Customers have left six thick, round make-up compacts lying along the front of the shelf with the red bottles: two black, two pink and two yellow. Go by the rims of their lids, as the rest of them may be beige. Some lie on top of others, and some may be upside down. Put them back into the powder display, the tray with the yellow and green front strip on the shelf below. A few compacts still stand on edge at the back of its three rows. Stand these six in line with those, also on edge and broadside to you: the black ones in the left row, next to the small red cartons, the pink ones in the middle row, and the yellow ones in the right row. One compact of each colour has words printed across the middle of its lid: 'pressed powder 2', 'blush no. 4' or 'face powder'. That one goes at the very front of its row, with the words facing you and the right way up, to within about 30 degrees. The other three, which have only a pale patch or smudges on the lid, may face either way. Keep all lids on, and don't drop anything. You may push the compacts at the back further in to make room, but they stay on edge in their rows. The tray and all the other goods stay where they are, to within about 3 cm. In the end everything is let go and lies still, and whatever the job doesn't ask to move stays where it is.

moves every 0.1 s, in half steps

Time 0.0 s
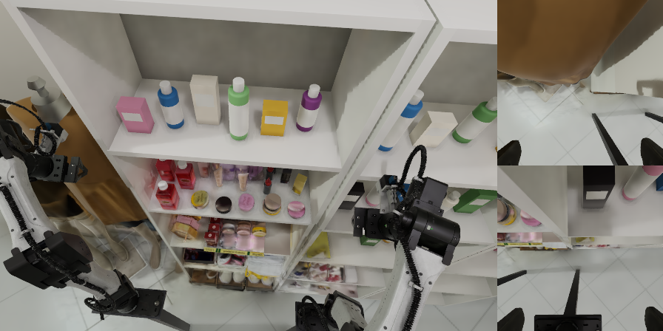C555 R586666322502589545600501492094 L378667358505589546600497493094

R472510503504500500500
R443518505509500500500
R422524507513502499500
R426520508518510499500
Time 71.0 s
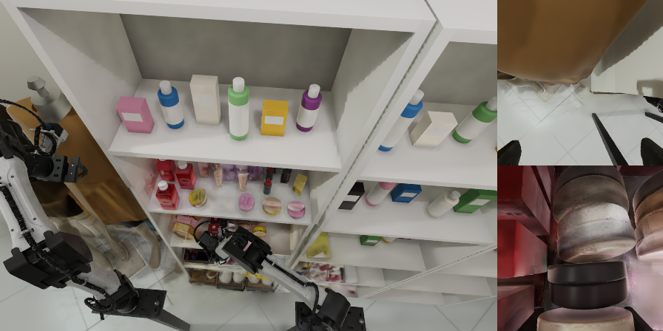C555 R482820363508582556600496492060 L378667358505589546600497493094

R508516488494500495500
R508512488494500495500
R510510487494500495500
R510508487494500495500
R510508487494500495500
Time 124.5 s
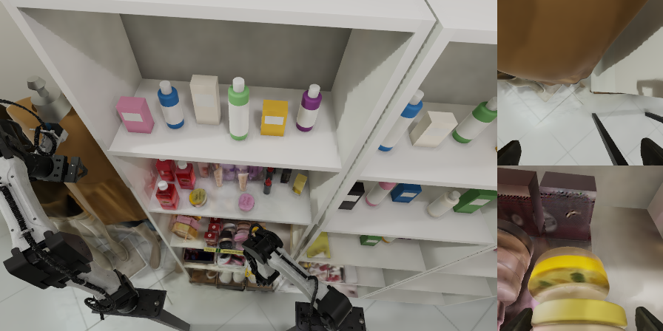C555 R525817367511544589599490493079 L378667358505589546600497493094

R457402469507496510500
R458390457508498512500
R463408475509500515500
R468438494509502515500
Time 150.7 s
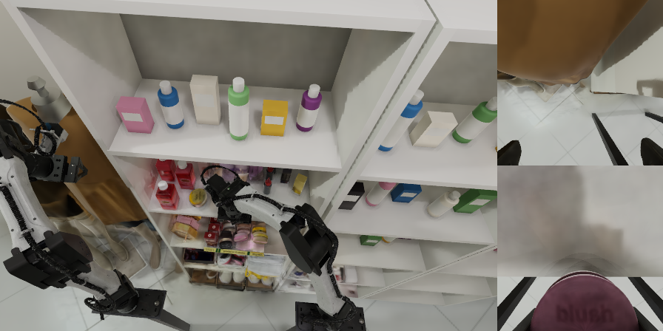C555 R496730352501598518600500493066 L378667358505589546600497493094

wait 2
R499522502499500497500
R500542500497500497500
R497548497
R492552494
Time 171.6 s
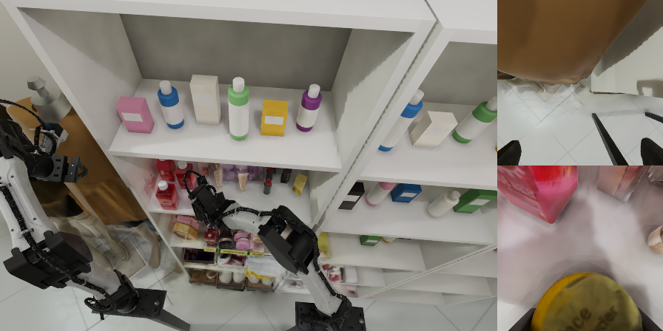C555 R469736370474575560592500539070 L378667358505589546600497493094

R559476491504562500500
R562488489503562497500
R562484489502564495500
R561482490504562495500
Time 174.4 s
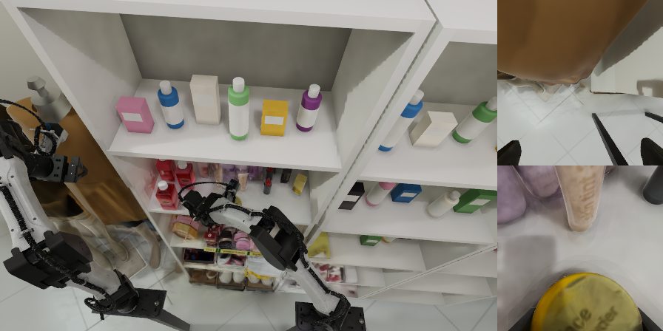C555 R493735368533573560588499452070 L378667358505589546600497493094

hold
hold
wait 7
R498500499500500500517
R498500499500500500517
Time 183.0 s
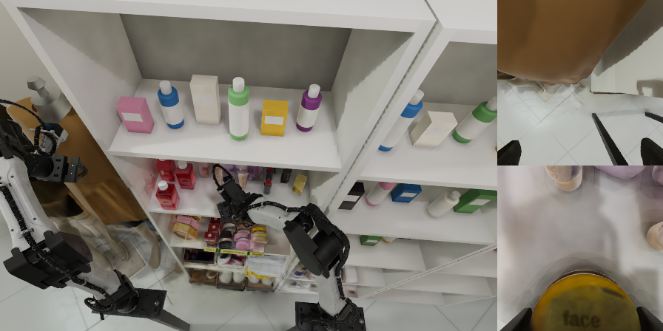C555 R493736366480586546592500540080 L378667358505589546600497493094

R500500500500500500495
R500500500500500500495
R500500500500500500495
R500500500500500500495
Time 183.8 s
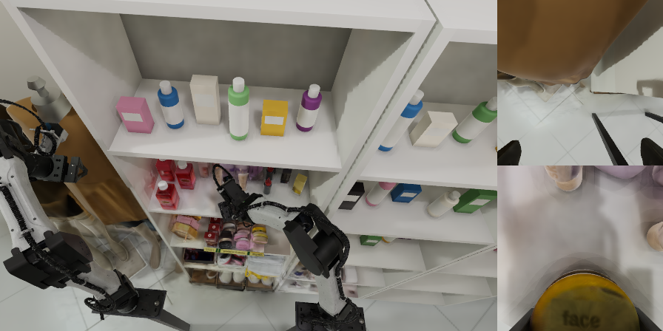C555 R493736366480586546592500540069 L378667358505589546600497493094

R500500500500500500495
R496472485495510502508
R491444472490518502500
R497456463479528497500
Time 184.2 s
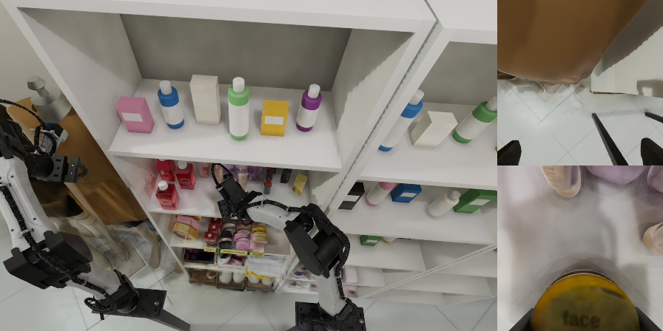C555 R492734367480587546593501538069 L378667358505589546600497493094

R505476454469536490500
R515490448464542488500
R526506442459546484500
R534512434457548483500
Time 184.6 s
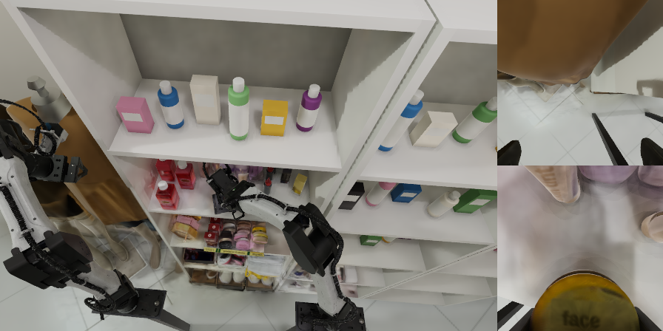C555 R489728365487592538598506520069 L378667358505589546600497493094

R534510434459546484500
R530508439467536485500
R526512444473528486500
R523518445477522487500
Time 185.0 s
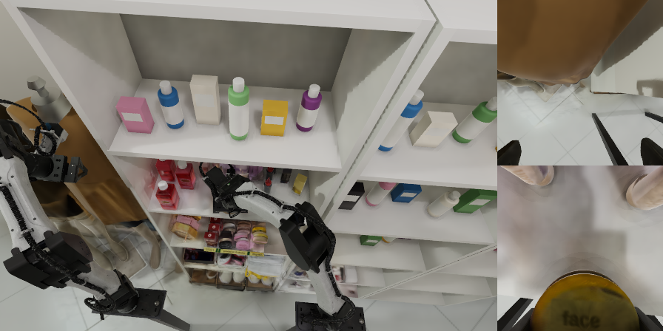C555 R491728362494596529600505503069 L378667358505589546600497493094

R519522447479518488500
R516520450479518488500
R514516454481516489500
R514512460484512491500
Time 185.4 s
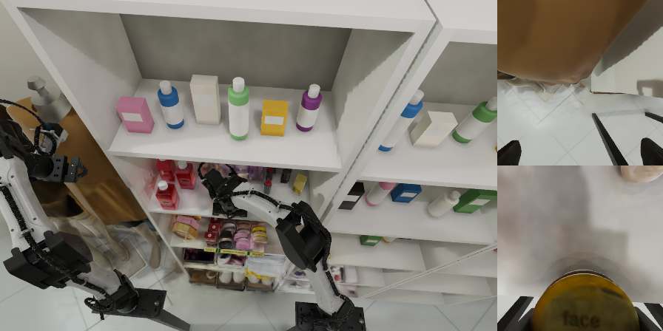C555 R491730359497597523600504496069 L378667358505589546600497493094

R515506463488508492500
R516506465489506491500
R515506467491506491500
R515504467492504490500
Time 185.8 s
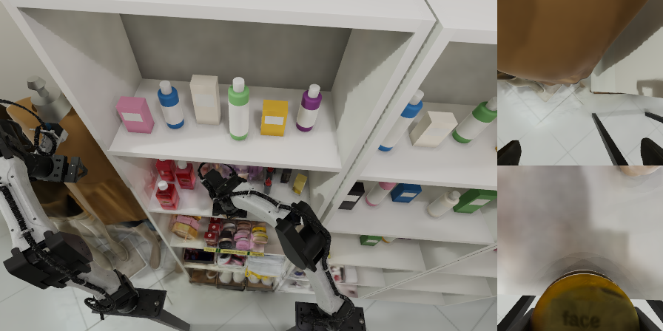C555 R491730358497597522600505494069 L378667358505589546600497493094

R515504467492504490500
R515504472492502490500
R515504481494502493500
R513502491496502494500
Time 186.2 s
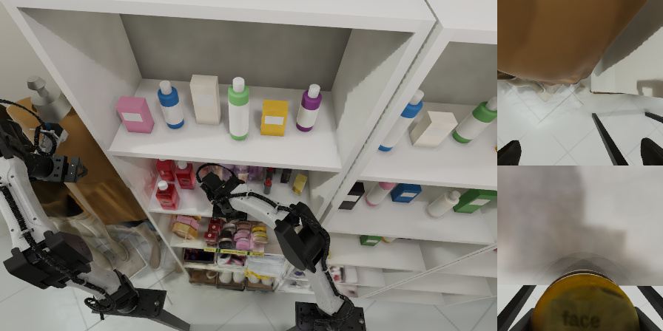C555 R492731355500598519600501493069 L378667358505589546600497493094

R509500495
R507500499
hold
hold
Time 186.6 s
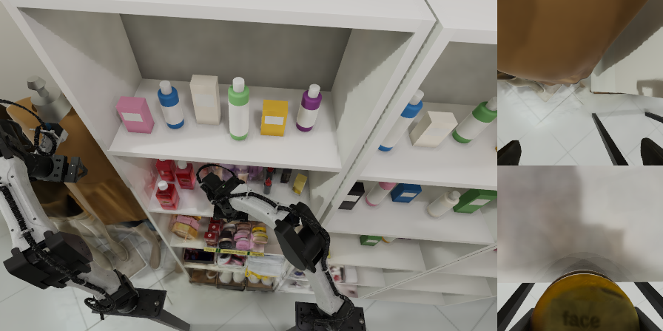C555 R493731354501598518600500493069 L378667358505589546600497493094

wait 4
R500510500
R501518498
R500526496
R498530495
R491524496505500504500
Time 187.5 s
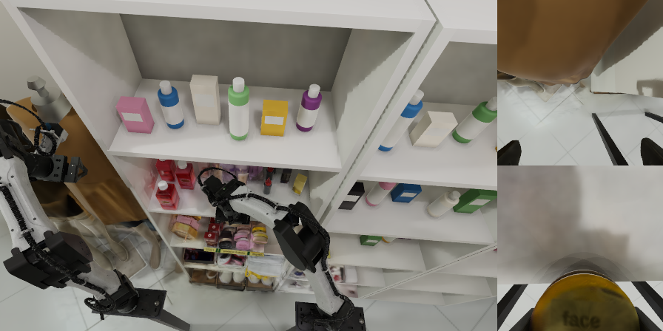C555 R495734352504599516600497493070 L378667358505589546600497493094

R485520495506500507500
R486526492506500507500
R487526490503500508500
R486530492504500506500
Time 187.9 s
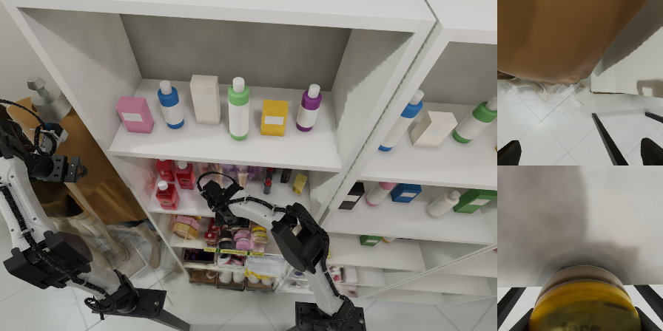C555 R494737351504598518600497493070 L378667358505589546600497493094

R488534492502500505500
R491540491
R493544492
R493544497
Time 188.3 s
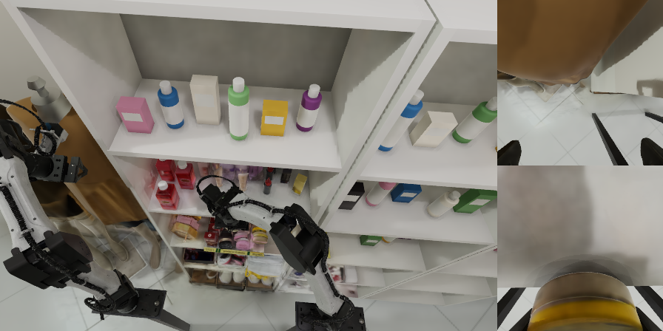C555 R494739350504598519600497494070 L378667358505589546600497493094

R494546499
R494550499
R494554499
R492556499
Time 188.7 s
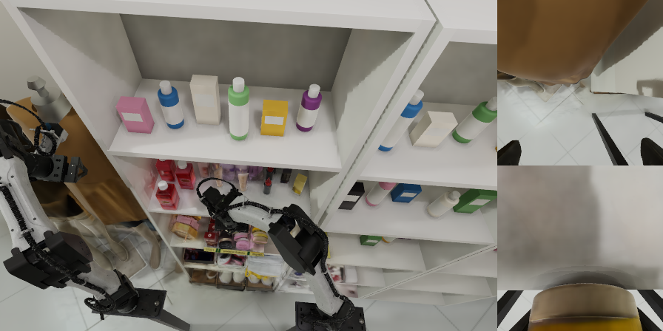C555 R494742349504598519600497494070 L378667358505589546600497493094

R493556497
R492548494500504504500
R489538495501504507500
R485518493507504510500
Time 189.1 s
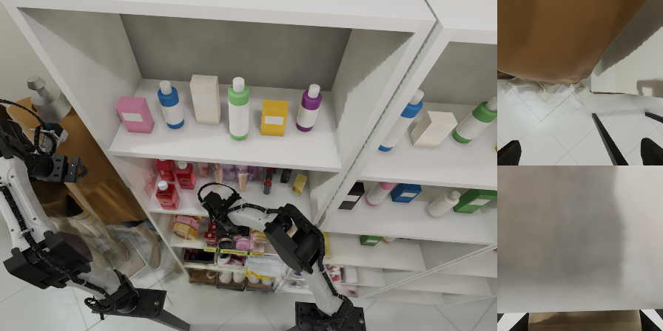C555 R495747347505598517600496494070 L378667358505589546600497493094

R480498491510502511500
R478494475520500509500
R476486465529500509500
R474484460544502509500
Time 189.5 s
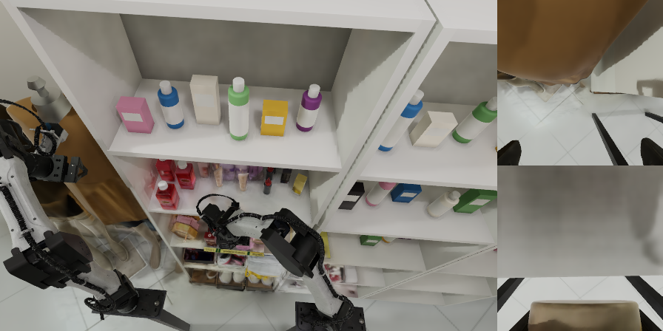C555 R496752339507597521600494495070 L378667358505589546600497493094

R467480465556502512500
R483500490551504512500
R498518510543506511500
R510532526538508508500
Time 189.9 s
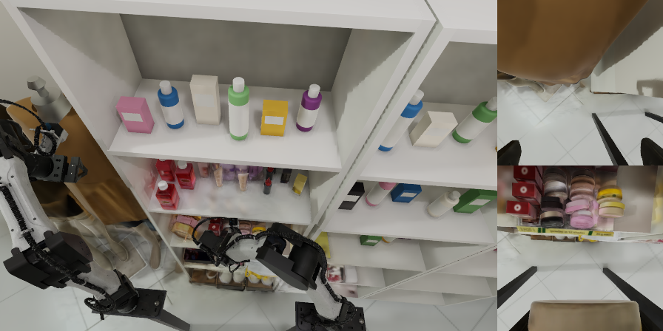C555 R497757332509592538600492497070 L378667358505589546600497493094

R517542530535508505500
R525556527534504502500
R534570522533502500500
R535568520534500498500
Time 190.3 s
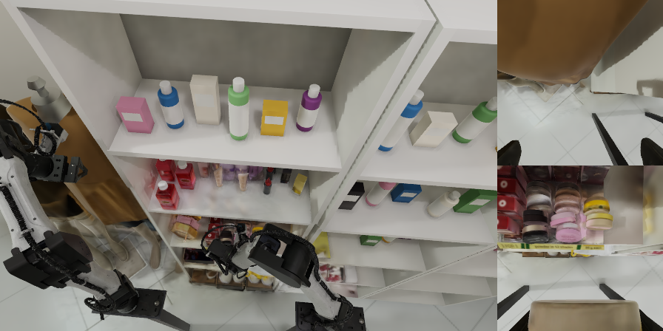C555 R504765333512587548599490494070 L378667358505589546600497493094

R530564527533500500500
R527558532534500502500
R530558536534500502500
R519536531527498503500
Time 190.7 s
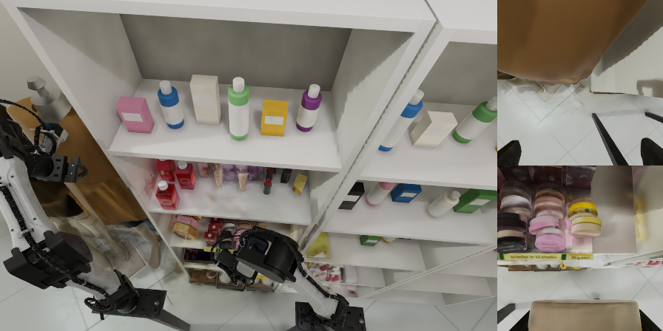C555 R512777334516581557599486492070 L378667358505589546600497493094

R516538532520498505500
R517542536516498509500
R529558537512498508500
R535568540509498504500
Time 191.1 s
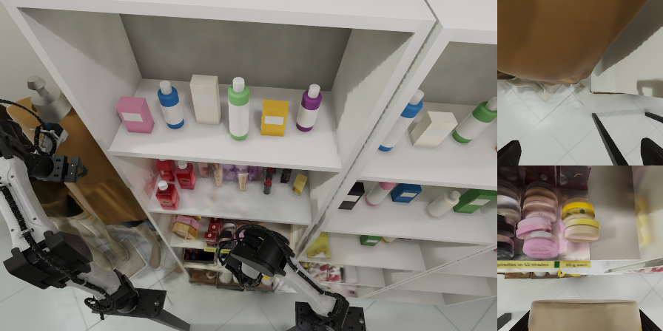C555 R518788337516578560599486491070 L378667358505589546600497493094

R524568548509496504500
R507560553511496509500
R493558565510494511500
R487558569510494511500
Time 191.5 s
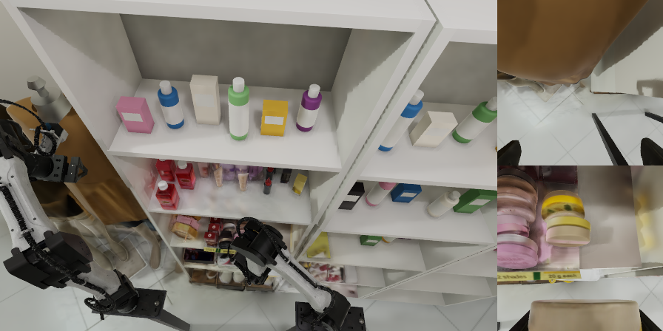C555 R523799342518577561598485490070 L378667358505589546600497493094

R486556566508492510500
R487538549507492510500
R491530540506492507500
R490526537506494507500
